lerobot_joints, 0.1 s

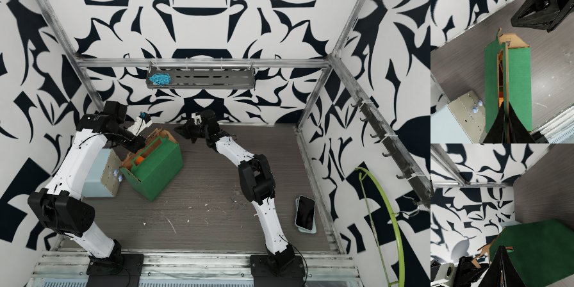R joints 29 135 113 3 -41 78, 509 111 224, 30 93 -23, -8 -22 -97, 0. L joints -7 97 105 -73 11 25, 383 228 267, 38 -24 -89, -55 -84 0, 4. Camera -114 -63 914, 62 0 -78, 1 -100 1
{"right_j1.pos": 29.5, "right_j2.pos": 134.7, "right_j3.pos": 113.5, "right_j4.pos": 3.3, "right_j5.pos": -41.1, "right_j6.pos": 78.2, "right_grip.pos": 0, "left_j1.pos": -7.2, "left_j2.pos": 96.9, "left_j3.pos": 104.6, "left_j4.pos": -73.0, "left_j5.pos": 11.4, "left_j6.pos": 24.5, "left_grip.pos": 5}

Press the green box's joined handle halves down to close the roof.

{"right_j1.pos": 29.5, "right_j2.pos": 134.7, "right_j3.pos": 113.5, "right_j4.pos": 3.3, "right_j5.pos": -41.1, "right_j6.pos": 78.2, "right_grip.pos": 0, "left_j1.pos": -6.1, "left_j2.pos": 98.3, "left_j3.pos": 107.1, "left_j4.pos": -74.3, "left_j5.pos": 12.5, "left_j6.pos": 25.7, "left_grip.pos": 39}
